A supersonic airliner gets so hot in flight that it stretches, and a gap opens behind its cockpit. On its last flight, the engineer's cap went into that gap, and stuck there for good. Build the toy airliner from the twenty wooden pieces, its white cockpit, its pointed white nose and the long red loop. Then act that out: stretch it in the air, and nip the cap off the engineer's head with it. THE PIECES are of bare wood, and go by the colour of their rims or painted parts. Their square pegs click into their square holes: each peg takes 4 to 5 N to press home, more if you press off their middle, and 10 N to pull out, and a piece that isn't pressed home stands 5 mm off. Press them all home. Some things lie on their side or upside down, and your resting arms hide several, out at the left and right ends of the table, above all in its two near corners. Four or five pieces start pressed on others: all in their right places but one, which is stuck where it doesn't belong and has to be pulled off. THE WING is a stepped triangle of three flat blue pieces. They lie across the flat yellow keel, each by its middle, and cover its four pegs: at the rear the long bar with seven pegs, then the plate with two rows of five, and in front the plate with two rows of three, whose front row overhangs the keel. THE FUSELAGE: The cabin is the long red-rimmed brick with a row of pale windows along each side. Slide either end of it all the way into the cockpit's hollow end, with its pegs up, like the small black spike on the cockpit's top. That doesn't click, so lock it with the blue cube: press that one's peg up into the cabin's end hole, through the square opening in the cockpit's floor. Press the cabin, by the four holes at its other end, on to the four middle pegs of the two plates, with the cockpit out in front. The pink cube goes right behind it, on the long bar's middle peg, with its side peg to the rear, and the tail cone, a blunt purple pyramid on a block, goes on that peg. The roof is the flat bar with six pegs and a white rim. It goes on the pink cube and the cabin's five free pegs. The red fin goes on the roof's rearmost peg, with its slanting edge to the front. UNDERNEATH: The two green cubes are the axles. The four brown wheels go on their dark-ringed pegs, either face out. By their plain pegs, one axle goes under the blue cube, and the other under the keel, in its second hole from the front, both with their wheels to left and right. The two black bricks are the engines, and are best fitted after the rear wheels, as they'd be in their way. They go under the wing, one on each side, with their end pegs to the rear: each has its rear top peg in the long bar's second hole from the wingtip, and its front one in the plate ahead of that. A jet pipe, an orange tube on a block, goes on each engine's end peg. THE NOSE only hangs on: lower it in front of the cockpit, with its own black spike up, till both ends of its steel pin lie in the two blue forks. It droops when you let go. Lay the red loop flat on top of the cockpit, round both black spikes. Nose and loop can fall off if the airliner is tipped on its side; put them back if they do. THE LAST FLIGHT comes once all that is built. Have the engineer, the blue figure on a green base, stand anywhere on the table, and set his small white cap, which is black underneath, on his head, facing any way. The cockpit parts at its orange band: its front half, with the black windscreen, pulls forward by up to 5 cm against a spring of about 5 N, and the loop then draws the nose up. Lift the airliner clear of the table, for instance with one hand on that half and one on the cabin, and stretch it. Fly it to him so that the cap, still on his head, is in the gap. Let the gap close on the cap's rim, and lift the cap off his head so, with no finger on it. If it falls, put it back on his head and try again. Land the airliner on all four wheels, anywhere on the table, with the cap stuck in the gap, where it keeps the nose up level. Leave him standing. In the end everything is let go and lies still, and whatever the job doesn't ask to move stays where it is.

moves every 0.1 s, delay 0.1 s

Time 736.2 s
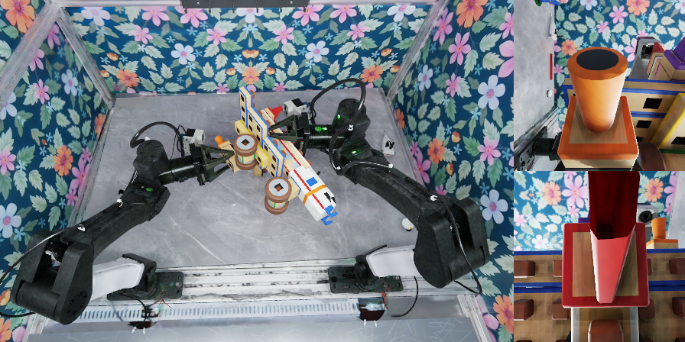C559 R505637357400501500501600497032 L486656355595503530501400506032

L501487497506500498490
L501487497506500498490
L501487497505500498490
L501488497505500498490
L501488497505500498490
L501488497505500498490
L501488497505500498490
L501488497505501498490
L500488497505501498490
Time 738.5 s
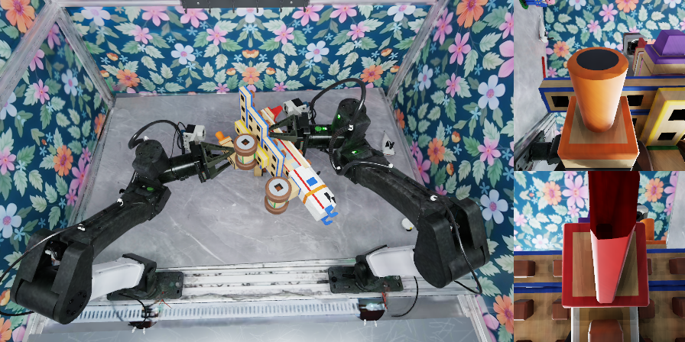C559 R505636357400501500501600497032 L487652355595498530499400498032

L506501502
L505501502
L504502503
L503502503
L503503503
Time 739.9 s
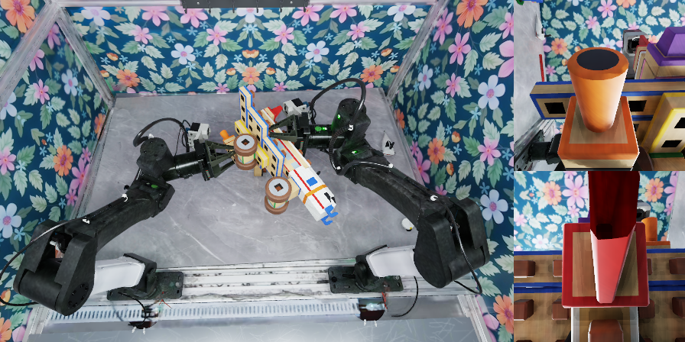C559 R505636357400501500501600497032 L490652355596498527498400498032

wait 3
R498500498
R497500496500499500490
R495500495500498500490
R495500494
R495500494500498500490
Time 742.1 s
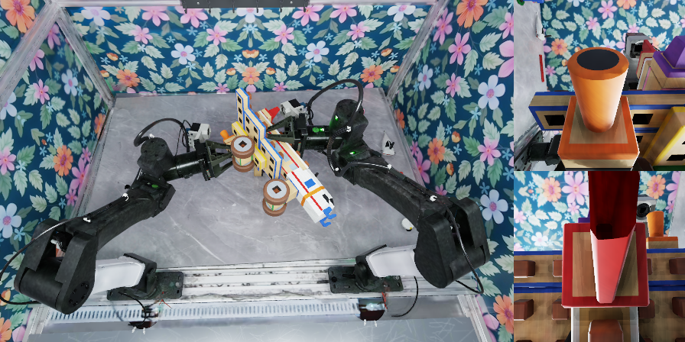C559 R503636356400501499501600498032 L490652356596497528498400499032

R492502475497487499490 L505500507499497501490
R491502472496485499490 L506500508499497501490
R491501472496485499490 L506500507499497501490
R491502469496484499490 L506500508499496501490
R490502466496482499490 L505501508499496501490
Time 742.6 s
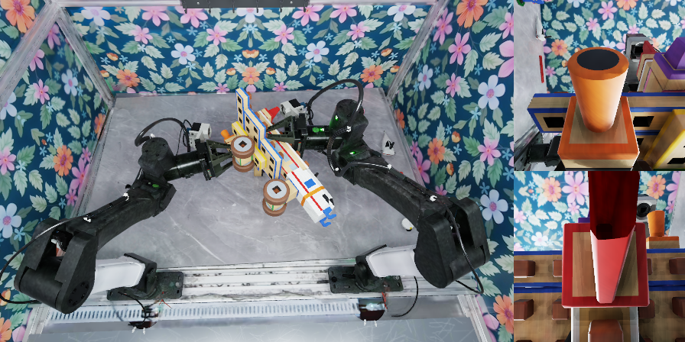C559 R503636356400501499501600498032 L490652356596498528498400499032

R489502463495481499490 L505501508499496501490
R489502462495480499490 L504501509499496501490
R489503459494479498490 L504501509499496501490
R489503459494479498490 L504501509499496501490
R489503460494479498490 L504501509499496501490
R489503460494479498490 L504501509499496501490
R489503459494479498490 L504501509499496501490
R489503460494479498490 L504501509499496501490
R489503460494479498490 L504501509499496501490
R489503460494479498490 L504501509499496501490
R489503460494479498490 L504501509499496501490
R491502464495481499490 L503500510499496500490
R492502469496484499490 L503500511499496500490
R494502475497487499490 L502500510499497500490
R496502482498491499490 L501500508
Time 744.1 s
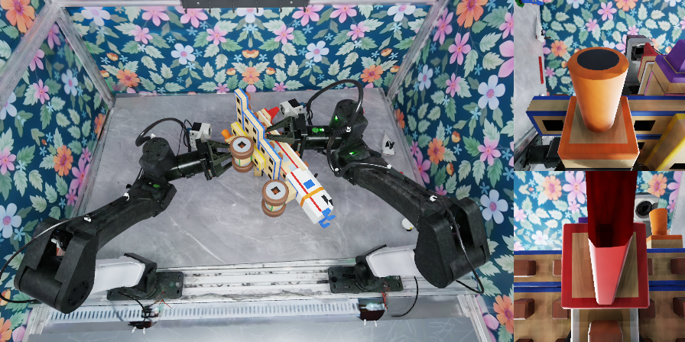C559 R503636356400500498501600499032 L491652356596497529498400499032

R498502487498493500490 L501500507499498500490
R499501491498495500490 L500500506
R500501495499497500490 L500500505
R500501494499497500490 L500500505
R501501497499498500490 L500500504499499500490
R502501500499500500490 L500500504
R503501502500501500490 L500500503
R504501505500503500490 L500500502
R505501507500504500490 L499500502
R504501506500503500490 L499500502
R504501505
R503501505
R503501505
R503501505
R503501505
R503501505
R503501505
R503501501500501500490
R502501498500499499490 L499500501
R501501495499498499490 L498500501500498500490
R500501495
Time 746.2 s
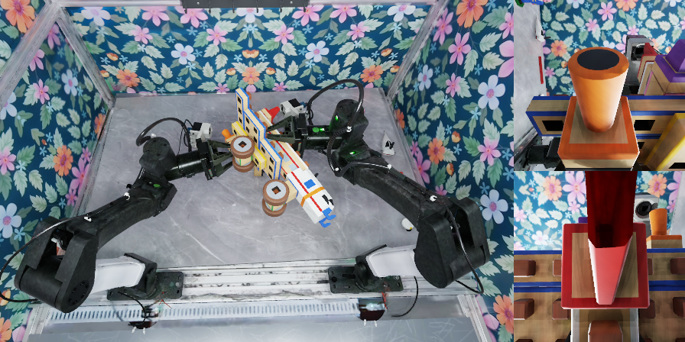C559 R503636356400500498501600498032 L491652356596497529498400499032

R501501495 L499500500500499500522
R501501495 L500500500500500500522
R501501496 L500500500500500500519
R499501495
R499501494
R499501494
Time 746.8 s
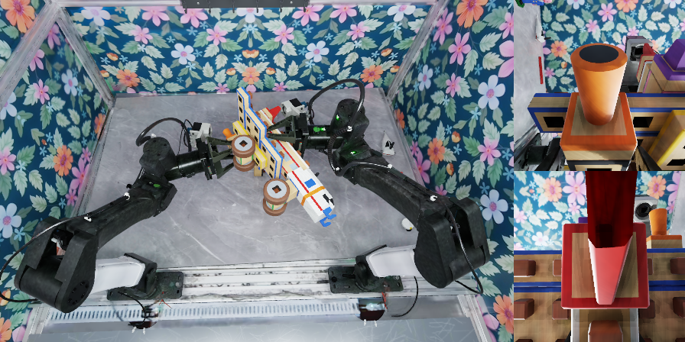C559 R504636356400501498501600498032 L491652357596497529497400499053

R499501494
R499501494
R499501494
R499501494
R499500495
R499500497
R499501498
hold
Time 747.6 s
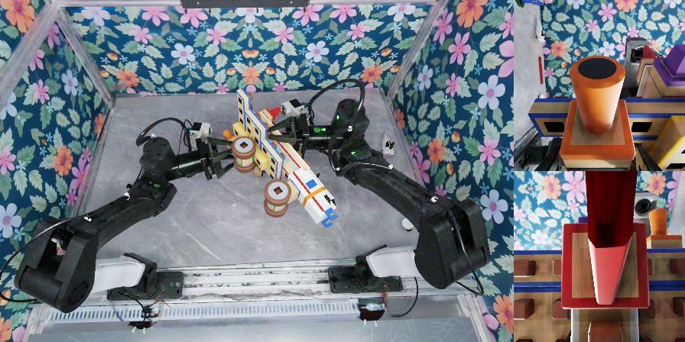C559 R504636356400501497501600498032 L491652357596497529497400500053

hold
L497500499
L493500498
L487500496
L481501493
L475503489
L471508485
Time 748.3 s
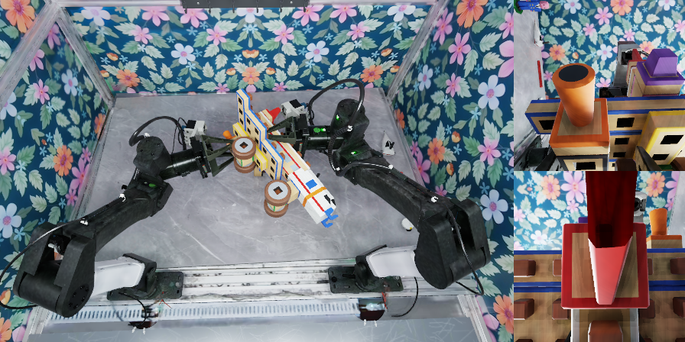C559 R504636355400501497501600498032 L487650357595496531497400496053

L476508484499503501500
L483506483500504501500
L490513493501504504500
L492520503501503506500
L493529511506503510500
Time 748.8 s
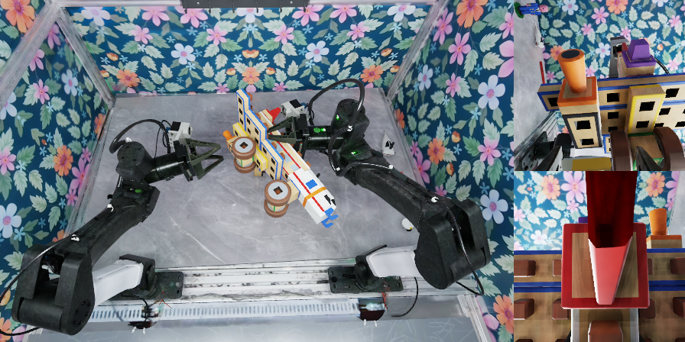C559 R504636355400501497501600498032 L479649354595496530498400491053

L493534515511503512500
L493533515517505514500
L493533514521506514500
L492533513523507514500
L492536512523507513500
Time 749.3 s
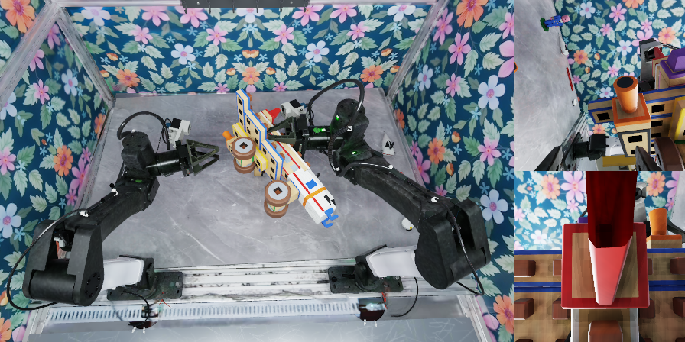C559 R504636355400501497501600498032 L476660361596506528513404476053

L491536510524508512500
L490535509525509511500
L490534508526510510500
L490533507526511508500
L494531506526512507500
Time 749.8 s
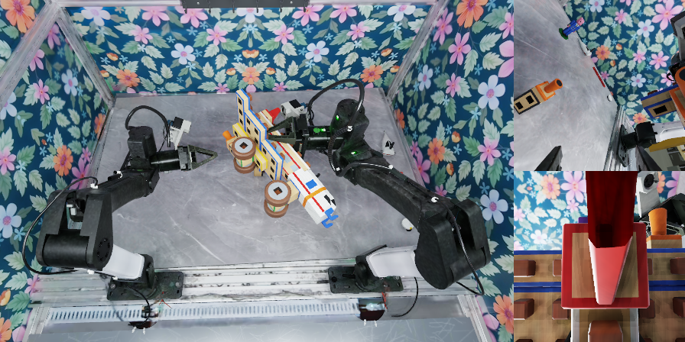C559 R504636355400501497501600498032 L472673368596514524525418448053

L498530507525512506500
L508530509525512507500
L516531511525512508500
L521532512525512507500
L524532513525512507500
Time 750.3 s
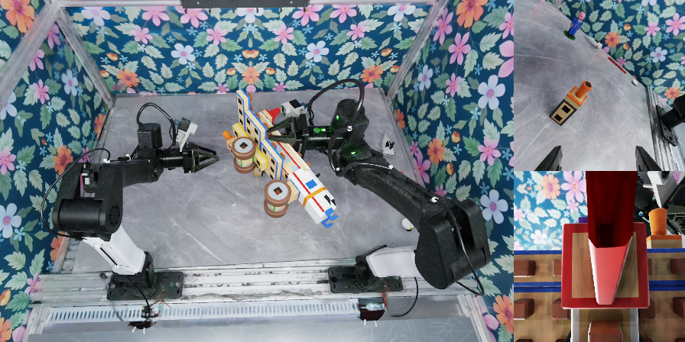C559 R504636355400501497501600498032 L472684375597518517524442422053

L523534513525511507500
L523535514526510507500
L524537512525510506500
L524540510525511506500
L523539508523510505500
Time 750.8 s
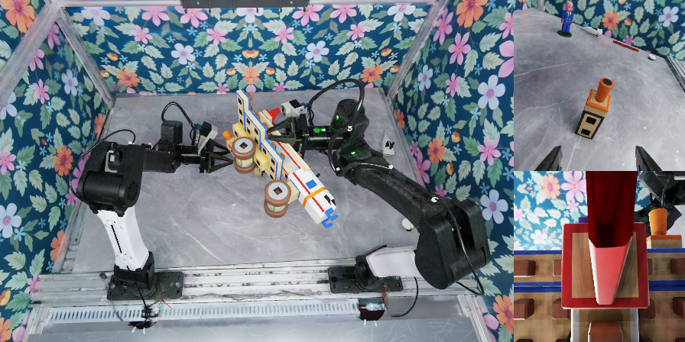C559 R504636355400501497501600498032 L482696382597522509516472405053

L521534506521509504500
L517529503517508503500
L515524501513506502500
L513521499509505502500
L511519497506504502500
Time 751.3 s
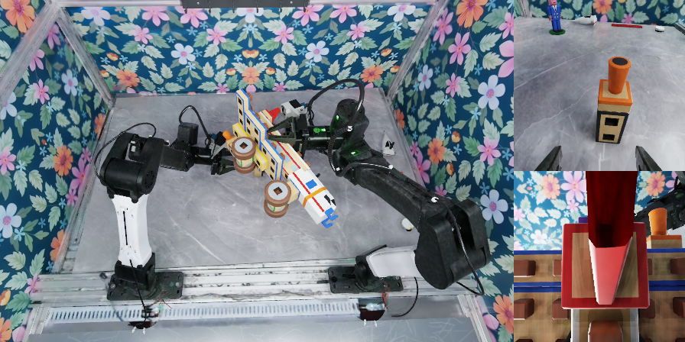C559 R504636355400501497501600498032 L490706386597525505506497400053

L510517497504503502500
L507516497502502501500
L506515494498502501500
L506515491495501500500
L505514490494501500500
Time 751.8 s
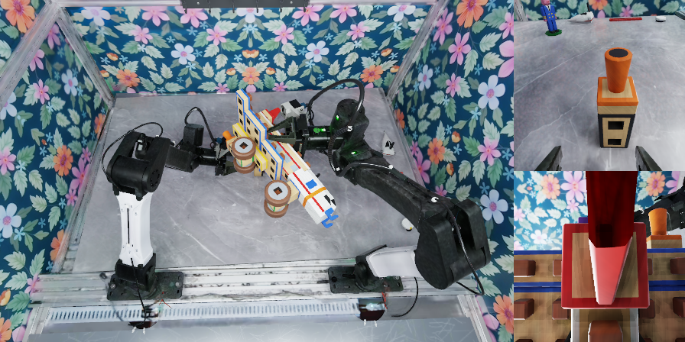C559 R504636355400501497501600498032 L493708386596526504503504400053

L505513491494501500500
L504514491493501501500
L503515491493500501500
L503514491493500501500
L502514492493500501500
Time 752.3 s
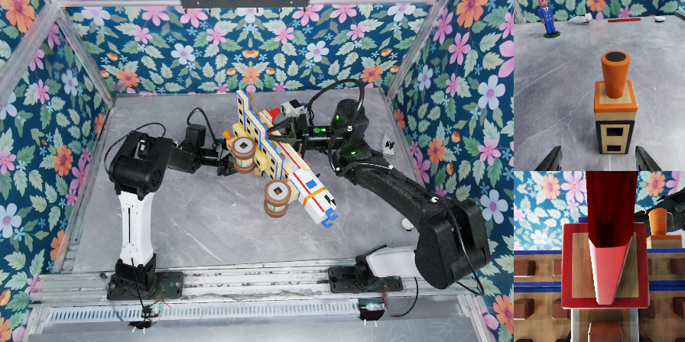C559 R504636355400501497501600498032 L494708386597526504503506400053

L501514491493500501500
L500514491493500501500
L500514491493501501500
L500515490493501501500
L500515490493501501500
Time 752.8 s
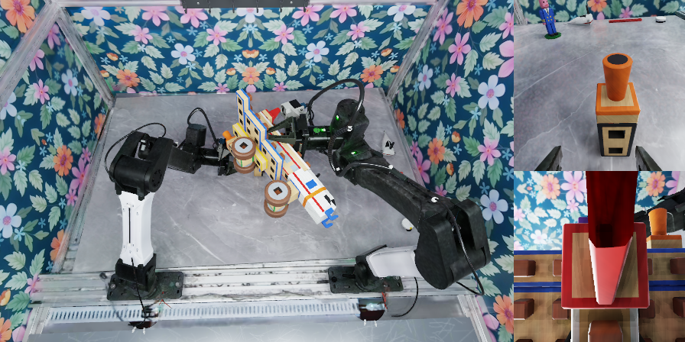C559 R504636355400501497501600498032 L495708386597525504503506400053

L500514490493501501500
L500514491493501501500
L500514490493501501500
L500514491493501501500
L500514491493501501500
L500514491493501501500
L500514490493501501500
L500514490493501501500
L500512491493501501500
L501510491494501501500
L501510491494501501500
L500510492494501501500
L500509492494500501500
L500509492494500501500
L500509492494500501500
L500509492494500501500
L500509492494500501500
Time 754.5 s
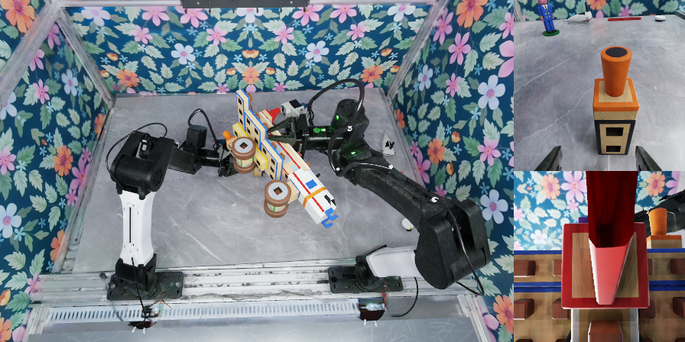C559 R504636355400501497501600498032 L495710386597526504503504400053

L499509493495500501500
L499507495496500501500
L499505497
L499503498
L499503498
